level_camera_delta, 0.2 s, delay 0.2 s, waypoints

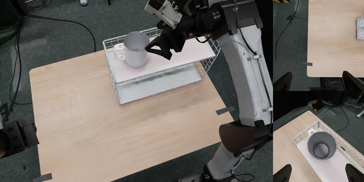R 54 450 399, -71 64 30, 39 0 92, 92. L -302 488 123, -16 87 46, 94 -1 35, 91. Camera 812, 0 90 44, 100 0 0

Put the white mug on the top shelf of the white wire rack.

R515499494501501503501 L499500501499500500501
